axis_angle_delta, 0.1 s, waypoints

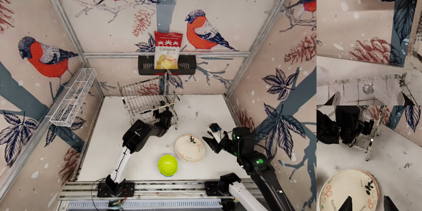R 212 -197 250, 69 51 -52, 65 -74 13, 37. L 520 60 128, 95 30 -7, 29 -95 -7, 70. Camera -111 62 898, 64 0 -77, -1 -100 -1

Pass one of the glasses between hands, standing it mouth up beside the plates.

right position: 0.0 0.0 0.0; rotation: -0.39 -0.39 -0.84 0.7; gripper: 3.8
left position: -0.7 -0.1 2.2; rotation: -0.53 -0.84 0.15 5.0; gripper: 2.8
